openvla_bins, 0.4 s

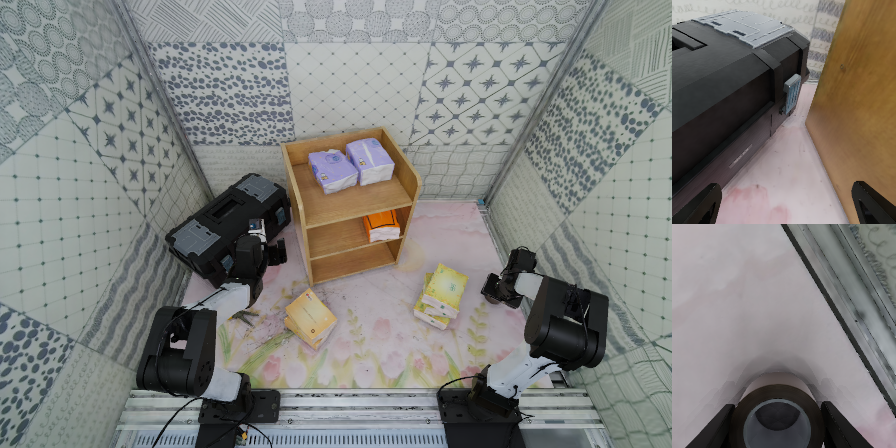R 521 226 950, 22 33 92, 84 41 -34, 56. L -216 58 923, 2 -42 91, 100 -6 -5, 91. Camera 900, 0 -64 -77

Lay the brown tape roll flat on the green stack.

96 86 56 134 118 110 143 128 128 128 128 128 128 255
